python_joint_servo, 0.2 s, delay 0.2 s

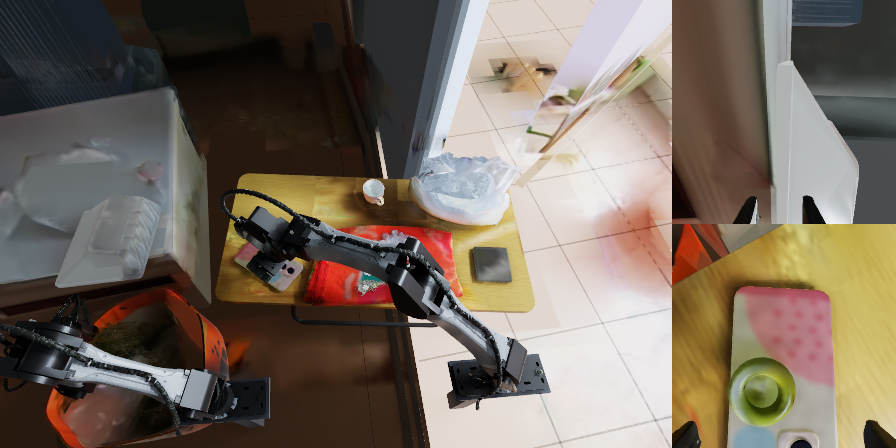R joints 59 144 129 -47 2 5, 318 201 60, 28 39 -88, 81 -59 0, 92. L joints 76 140 54 74 73 -79, 257 678 22, 100 4 -6, 6 2 100, 26. Camera -141 48 968, 51 -2 -86, -8 -100 -2
right.servo_j([1.025, 2.512, 2.258, -0.817, 0.039, 0.079])
right.gripper.move(0.092)
left.servo_j([1.329, 2.449, 0.945, 1.292, 1.280, -1.384])
left.gripper.move(0.026)

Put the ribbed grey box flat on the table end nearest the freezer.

right.servo_j([1.019, 2.574, 2.324, -0.820, 0.040, 0.073])
right.gripper.move(0.093)
left.servo_j([1.302, 2.452, 0.956, 1.300, 1.252, -1.402])
